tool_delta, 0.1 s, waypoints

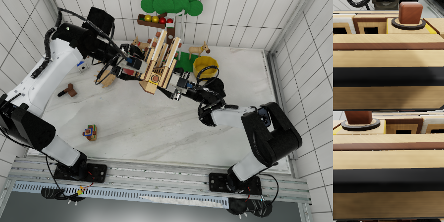R -18 561 438, -93 -22 29, 36 -49 79, 63. L -77 532 446, 78 63 4, -36 50 -79, 63. Camera 847, 1 88 48, 100 -1 0

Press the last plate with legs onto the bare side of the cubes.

R503503499499501498459 L502499497499502500458
